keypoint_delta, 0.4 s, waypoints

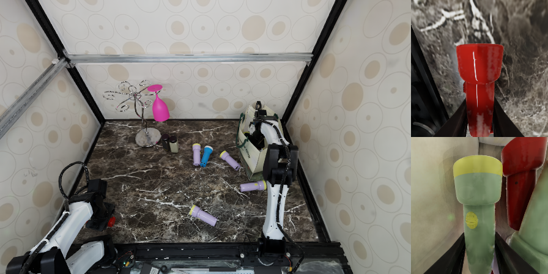R 235 820 612, -19 97 16, 98 20 -6, 46. L -416 854 244, -18 98 3, 18 1 98, 35. Camera 878, 1 77 64, 100 -1 0

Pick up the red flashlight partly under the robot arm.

R500499499505502498497500498 L515433507497500486502500516
